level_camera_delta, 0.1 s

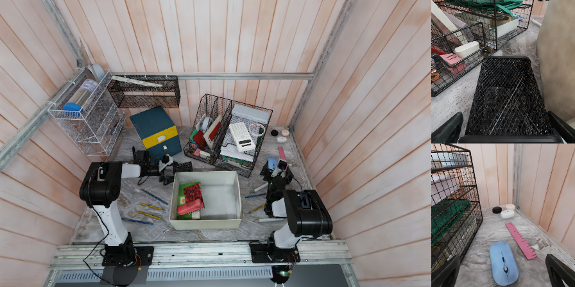R 307 764 483, 33 10 94, 94 5 -34, 97. L -208 836 496, 91 35 21, 22 0 -97, 93. Camera 886, 0 77 63, 100 0 0

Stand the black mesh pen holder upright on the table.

R500500500 L502508498500499503499
